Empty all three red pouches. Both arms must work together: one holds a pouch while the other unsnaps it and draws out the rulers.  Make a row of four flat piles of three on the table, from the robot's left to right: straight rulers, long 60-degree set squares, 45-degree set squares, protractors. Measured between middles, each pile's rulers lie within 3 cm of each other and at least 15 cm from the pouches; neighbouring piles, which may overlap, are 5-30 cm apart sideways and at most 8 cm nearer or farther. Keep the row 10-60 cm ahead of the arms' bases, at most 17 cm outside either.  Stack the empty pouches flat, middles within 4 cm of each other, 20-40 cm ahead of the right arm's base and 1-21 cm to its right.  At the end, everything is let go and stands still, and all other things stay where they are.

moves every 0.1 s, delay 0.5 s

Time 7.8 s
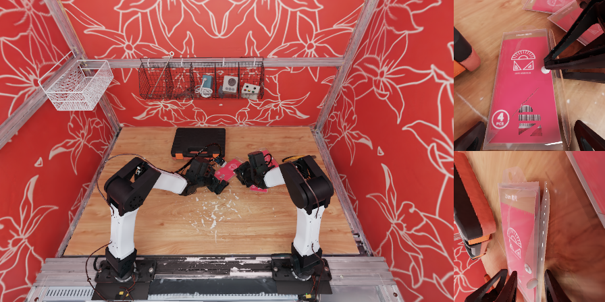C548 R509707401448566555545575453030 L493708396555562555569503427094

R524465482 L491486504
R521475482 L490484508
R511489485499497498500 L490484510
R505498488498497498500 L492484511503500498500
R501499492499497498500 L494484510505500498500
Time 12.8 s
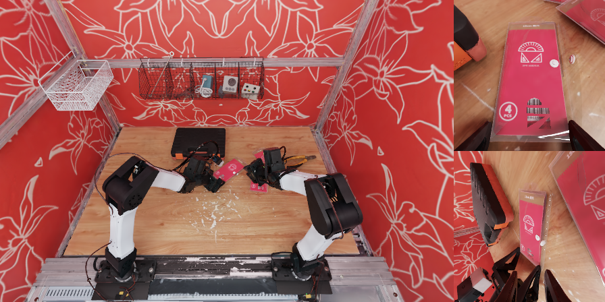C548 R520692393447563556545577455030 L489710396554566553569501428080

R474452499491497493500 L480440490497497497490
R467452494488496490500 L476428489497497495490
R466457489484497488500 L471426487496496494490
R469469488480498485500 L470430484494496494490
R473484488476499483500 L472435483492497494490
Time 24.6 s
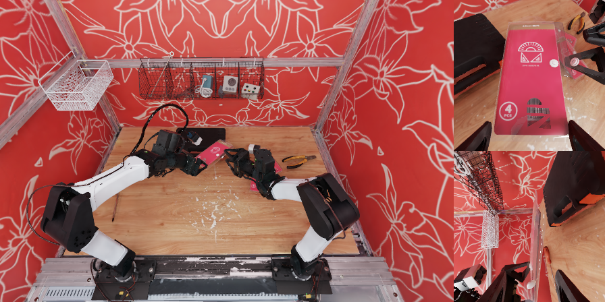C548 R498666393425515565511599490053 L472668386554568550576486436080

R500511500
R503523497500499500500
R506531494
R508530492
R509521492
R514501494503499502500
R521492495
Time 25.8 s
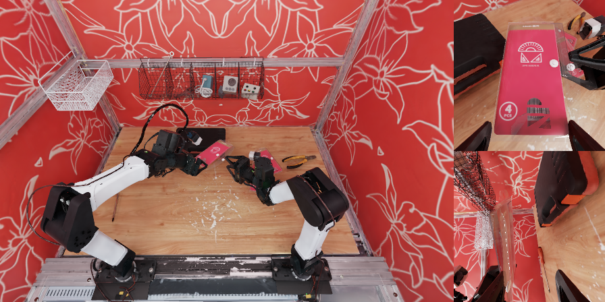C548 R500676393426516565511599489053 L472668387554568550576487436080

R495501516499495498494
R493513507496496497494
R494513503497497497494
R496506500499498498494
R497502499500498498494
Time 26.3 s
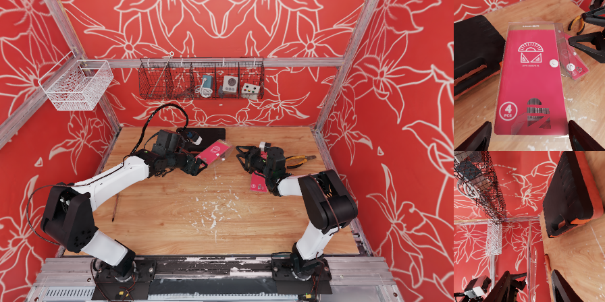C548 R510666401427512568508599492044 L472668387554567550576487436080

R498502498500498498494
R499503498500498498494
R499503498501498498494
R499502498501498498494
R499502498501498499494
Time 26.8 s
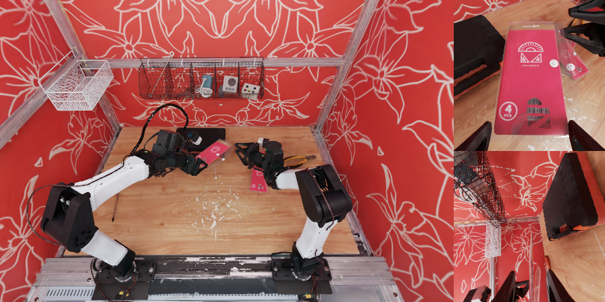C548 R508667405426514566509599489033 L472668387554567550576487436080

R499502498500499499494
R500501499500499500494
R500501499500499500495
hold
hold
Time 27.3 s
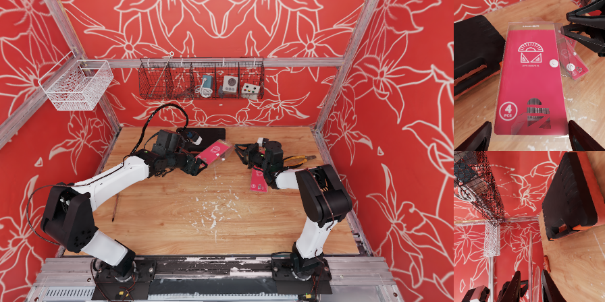C548 R508668405426515566510599490022 L472668387554567550576487436080

hold
hold
R500501502
R499500503
R496499505
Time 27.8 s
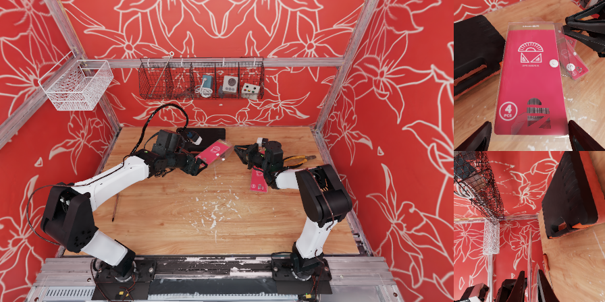C548 R508668405425515564511599490015 L472668387554567550576487436080

R495497507
R495495506
R496496504
R497497502
R497498502
R498498501
R498498501
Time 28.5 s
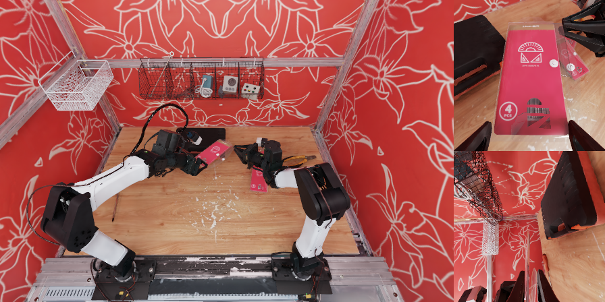C548 R507669406425515564511599490015 L472668387554567551576487436080

R499498501
R500498501
hold
hold
hold
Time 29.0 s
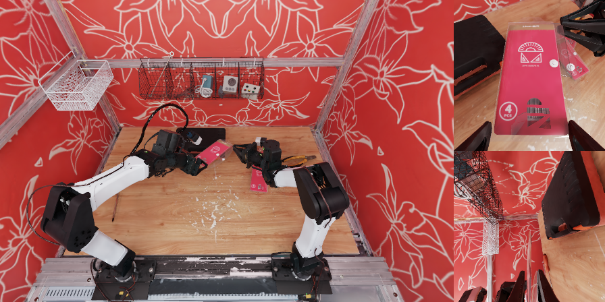C548 R506668406424515564511599490015 L472668387554567550576487436080

R500499500500501500495
R500499500500500500495
R500499500500500500495
R500499500500500500495
R500499500500500500495
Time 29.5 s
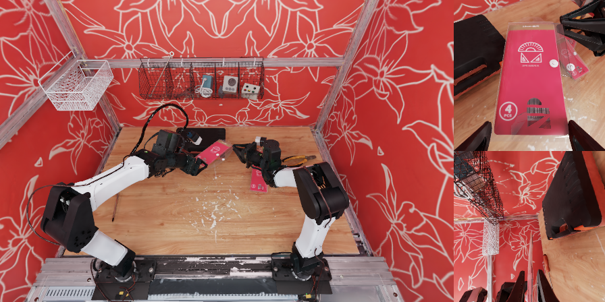C548 R506668406425515564511599490015 L472668387554567550576487436080

hold
hold
hold
hold
hold
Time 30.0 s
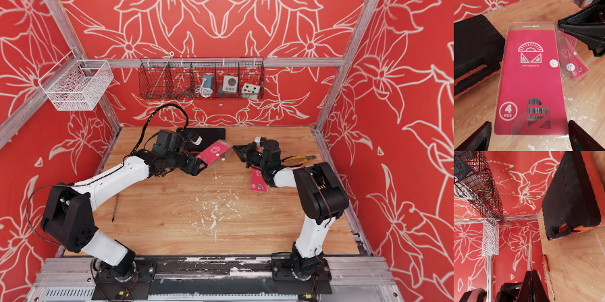C548 R506668407425515564511599490001 L472668387554567550576487436080

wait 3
R502499497
R504498494
R512496486
R520494479
R529492473
R536491473
R530493477
R521495480501497500500
R509500485501496500500
R503507488499496499500
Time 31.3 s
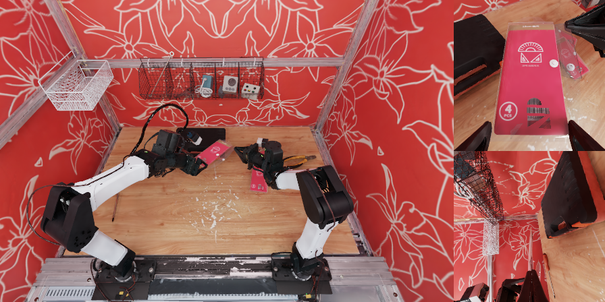C548 R510667402426516565511599489001 L472668387554567550576487436080

R501508492499497499500
R502506493
R502506494
R502506494
R502504495
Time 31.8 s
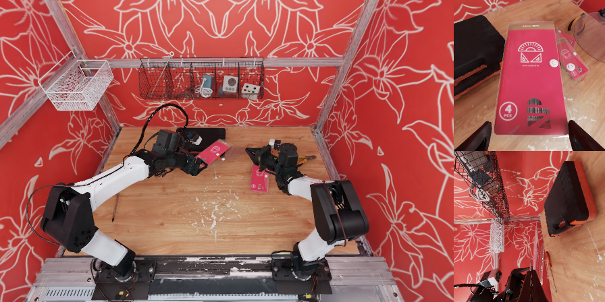C548 R519663398426514566509599490001 L472668387554567551576487436080

R501500497
R501498499
R500497499
hold
hold
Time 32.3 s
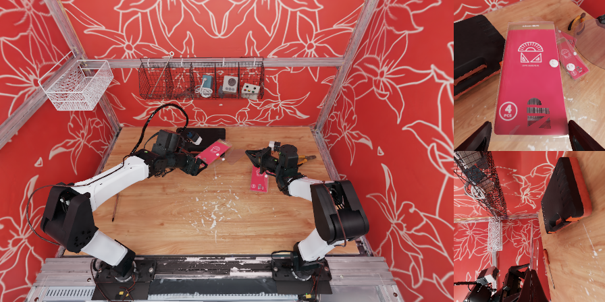C548 R519665396425515564510599488001 L472668387554567550576487436080

hold
hold
hold
R505507493497498498500
R510515486493497495500
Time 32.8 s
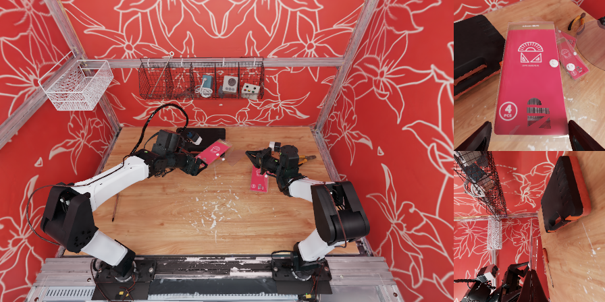C548 R519665396425515564511599490001 L472668387554567550576487436080

R521532469485493490500
R528547455478489487500
R533561443472486484500 L500500500499501499490
R532571434467483483500
R528574430465481483500
R524569429466480485500
R510561444473483489500
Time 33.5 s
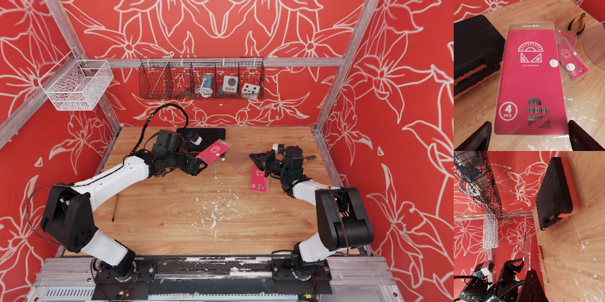C548 R524667392425522562516598486001 L472668387554567550576487436080

R498556457478486493500
R491544473486490496500
R490537484491494498500
R492527490494497499531
R496519495496499499531
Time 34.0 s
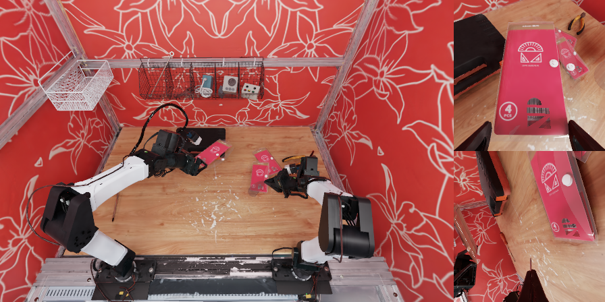C548 R540690374427555540541582460001 L472668387554567550576486436080

R498513497496499499518
R498511496495500500500
R498511494494500500500
R497510493493499500500
R497509492493499500500
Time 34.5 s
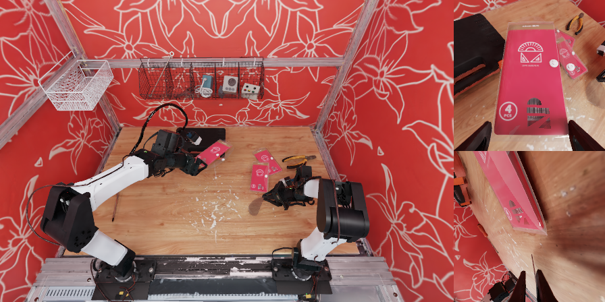C548 R538703367426562526548576456022 L472668386555567549575485436080

R497509492493500500500
R497508492493500500500
R498508493493500500500
R499506493494500501500
R500503495496500501500
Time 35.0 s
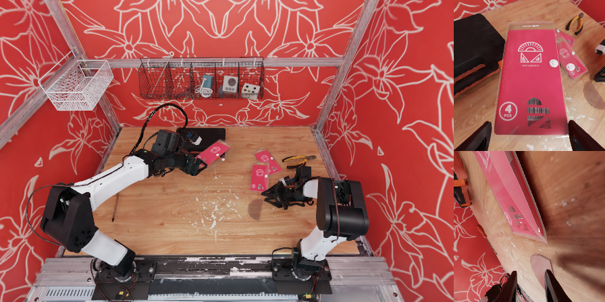C548 R538704368427562528549576457031 L472668386555567549575485436080

R500500498
hold
hold
R500498501
R500498502
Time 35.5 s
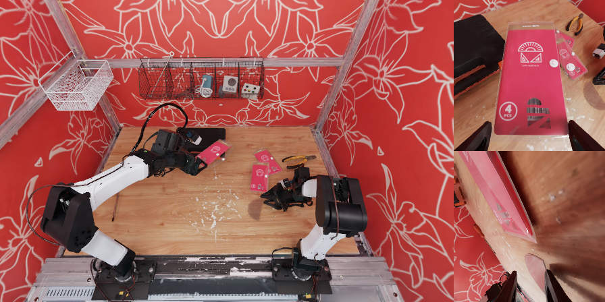C548 R538706366427564524549574454031 L472668387555567549575485436080

R500499502
R500499502
R500499502
R500499502
R500499501
R504498500
R507498498
R515492494
R520486490
R520472489
R515460488502498500500
R491454498506500501478
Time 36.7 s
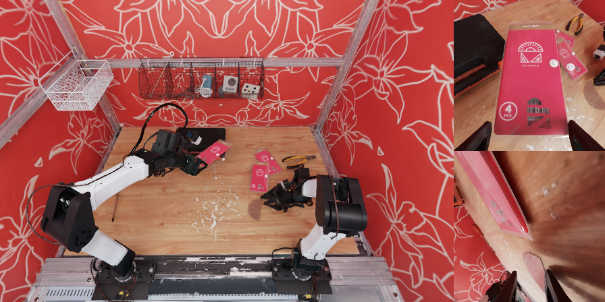C548 R538707365426564523549573453031 L472668387555567549575485436080

R470456508508503502478
R447463521510507504489
R437469533511512505500
R437472544512517504500
R440468555515521504500
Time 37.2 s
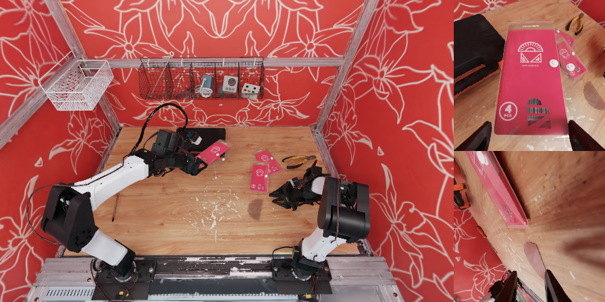C548 R546699365428564527549574453025 L472668387555567549575485436080

R445464561517523504500
R448463564516523505500
R458461562514520505500
R467460557513516504500
R481465543510512503500
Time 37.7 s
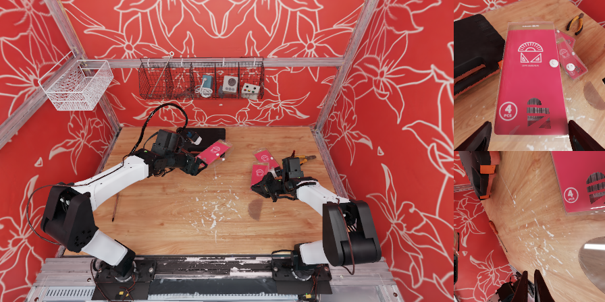C548 R522687370426559533547580463009 L472668387555567549575485436080

R489471530507509502500
R496481517505507502500
R499488511503505501500
R500494507502504500525
R500494507502504500525
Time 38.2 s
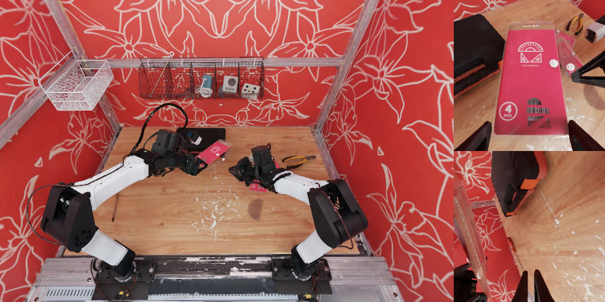C548 R500677388431552551540585466009 L472668387555567549575485436080

R500493506503503500514
R499492506503503501500
R499493505503502501500
R499493504503502501500
R499494504
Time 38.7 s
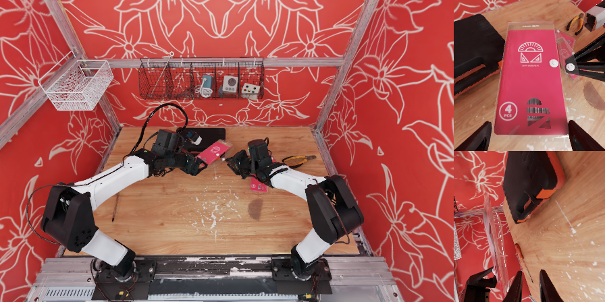C548 R499674391433550554538586467026 L472668387555567549575485436080

R499495503
R499496502
R499497501
R499498500
hold
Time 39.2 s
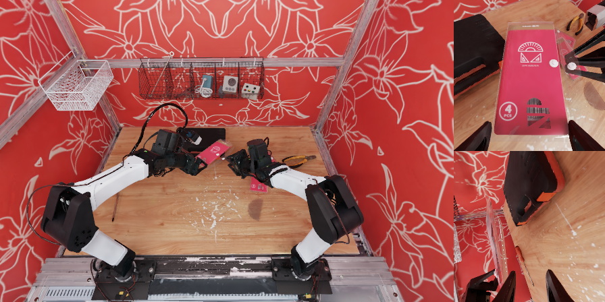C548 R500674392434550556537586466033 L472668387555567549575485436080

hold
hold
hold
R500500499500499500506
R500500499500499500506
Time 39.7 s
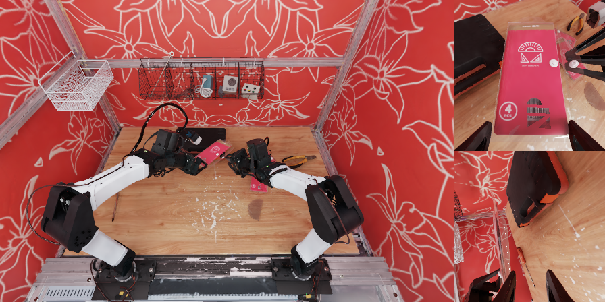C548 R499673393434549557536587467033 L472668387555567550575486436080

hold
hold
hold
hold
hold
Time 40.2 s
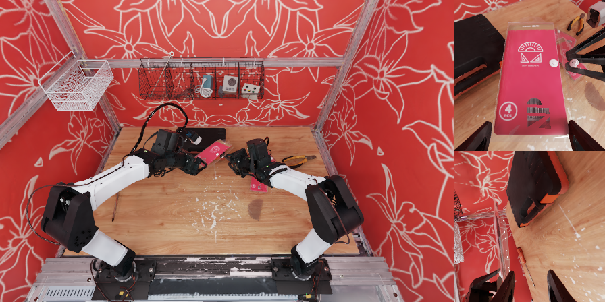C548 R499673393434549557536587467037 L472668387555567550576486436080

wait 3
R505501496
R509502492
R516501485502500502515 L501499500503500503490
R522499479504500505515 L500497500505500506490
R520490482510500511507 L499491500514499516490
R513480488516500517500 L500485500523499525490
R505475493518499519500 L499479500529499531490
R502472496518499520500 L494473502533497533490
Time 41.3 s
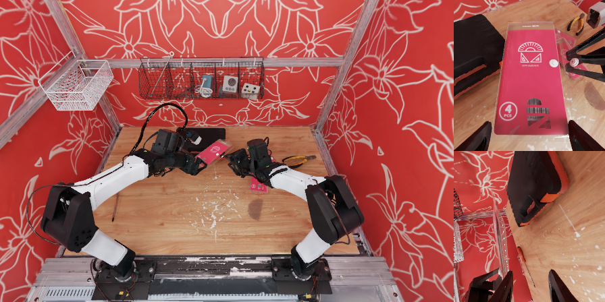C548 R500673392434548557536587468042 L472668387555567550575486436080

R501473499514500516500 L490471505533495531490
R501478500510500512500 L488471506532494529490
R501487500505500507500 L487474508527493522490
R502497499501500504500 L487478508521493517490
R503504498498501502500 L485485507513493508490
